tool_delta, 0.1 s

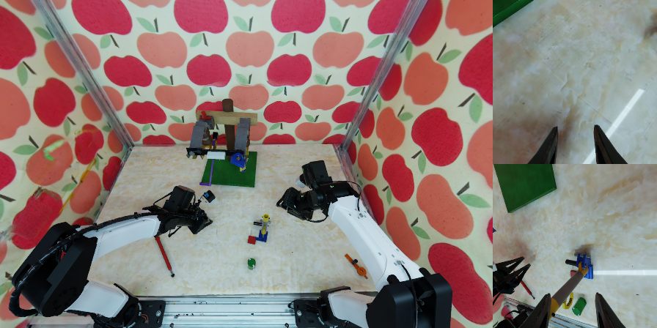R 129 635 342, -43 85 30, 82 50 -26, 45. L -159 749 354, 45 82 36, 67 -5 -74, 37. Camera 798, 0 76 65, 100 0 0

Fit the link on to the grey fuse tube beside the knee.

R522501497498522473501 L480486484506488472501
